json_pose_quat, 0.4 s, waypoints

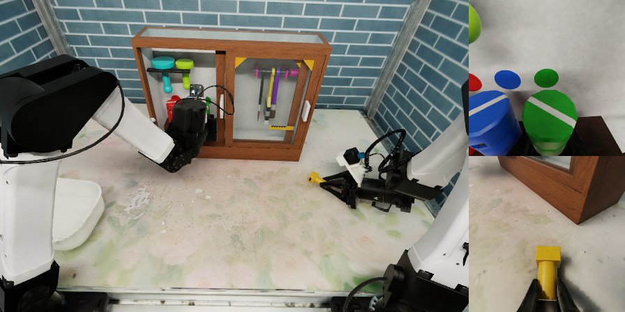R 330 -282 16, 51 77 -38, 83 -56 -2, 19. L 478 69 124, 97 -9 -22, -8 -100 3, 34. Camera -118 -12 522, 74 -2 -68, 1 -100 3
{"right": {"position": [0.330, -0.282, 0.016], "rotation": [0.268, -0.736, -0.388, -0.486], "gripper": 0.019}, "left": {"position": [0.478, 0.069, 0.124], "rotation": [0.038, 0.780, -0.024, 0.624], "gripper": 0.034}}

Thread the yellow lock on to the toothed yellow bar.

{"right": {"position": [0.331, -0.283, 0.018], "rotation": [0.267, -0.734, -0.389, -0.489], "gripper": 0.000}, "left": {"position": [0.478, 0.066, 0.124], "rotation": [0.041, 0.779, -0.031, 0.625], "gripper": 0.000}}
